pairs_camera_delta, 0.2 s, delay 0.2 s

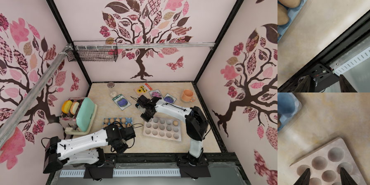R 61 192 860, -10 52 85, 64 -62 45, 49. L -117 351 708, 0 65 76, 72 53 -45, 50. Camera 888, -1 -64 -77

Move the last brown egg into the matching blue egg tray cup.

R: position x=+71 y=+0 z=-9 rotation rx=+1.7 ry=-2.8 rz=-0.6 grip=-1 | L: position x=+0 y=+0 z=+0 rotation rx=+0.1 ry=+0.0 rz=+0.0 grip=-1
